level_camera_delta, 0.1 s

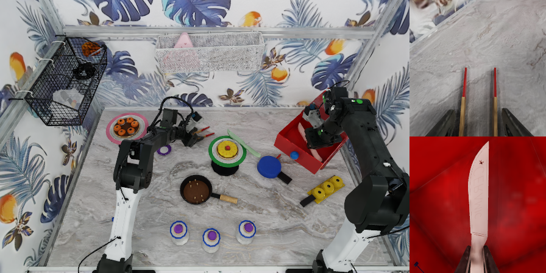R 378 680 505, -4 97 24, 97 -1 22, 15. L -23 856 698, 72 55 42, 50 0 -87, 57. Camera 874, 0 78 62, 100 -1 0

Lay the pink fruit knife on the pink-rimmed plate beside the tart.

R499490503504499500485 L500500500500500500501
